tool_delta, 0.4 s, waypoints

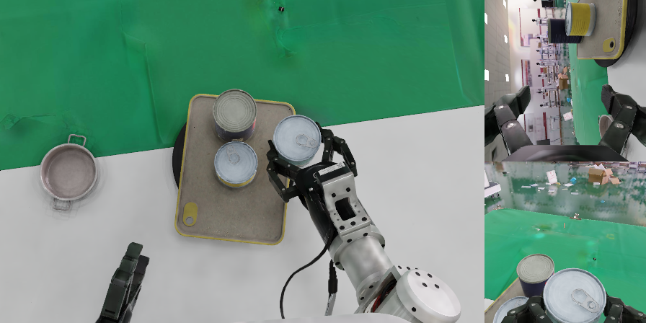R 84 989 228, -28 60 75, 93 -1 36, 73. L -165 1026 53, 28 16 95, -5 99 -15, 89. Camera 1196, 0 98 19, 100 0 0

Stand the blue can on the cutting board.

R434374474532501476484 L500500500500500500501
